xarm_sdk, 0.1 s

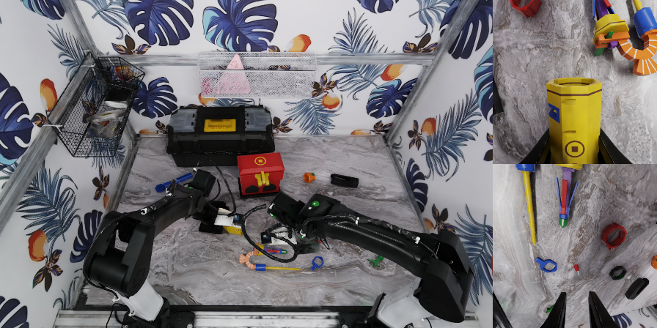R 212 -103 138, 26 -10 -96, 96 9 25, 24. L 282 124 74, 7 -50 -87, -95 24 -21, 41. Camera -122 54 900, 63 1 -78, 1 -100 0
right.set_servo_cartesian([211.6, -102.9, 138.0, 165.3, 6.7, 93.6])
right.set_gripper_position(219)
left.set_servo_cartesian([281.6, 124.4, 74.1, -166.5, -27.0, -110.2])
left.set_gripper_position(376)

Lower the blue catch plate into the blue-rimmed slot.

right.set_servo_cartesian([182.1, -114.6, 116.0, 171.6, 12.7, 117.6])
right.set_gripper_position(214)
left.set_servo_cartesian([302.7, 72.4, 126.3, -142.1, -34.5, -131.3])
left.set_gripper_position(0)
